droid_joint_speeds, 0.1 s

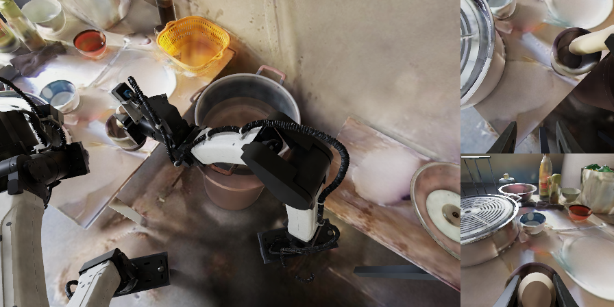R joints 46 110 63 34 -1 0, 383 176 173, 66 71 -23, 73 -68 0, 33. L joints 15 60 54 -51 7 10, 267 279 185, 56 2 -83, 4 -100 0, 41. Camera -28 4 727, 40 -13 -91, -20 -98 5

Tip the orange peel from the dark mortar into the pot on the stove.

[-0.01, 0.19, -0.09, 0.18, -0.02, 0.00, 1.00, 0.04, 0.01, 0.05, -0.04, 0.00, 0.03, 0.56]
